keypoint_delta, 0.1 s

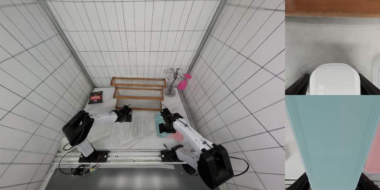R 189 717 219, 0 100 1, 100 0 0, 72. L -166 776 360, 0 92 39, 100 1 -3, 81. Camera 791, 0 76 65, 100 0 0

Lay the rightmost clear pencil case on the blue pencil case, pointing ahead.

R500500500541500500459500499 L502498488496505485504507483
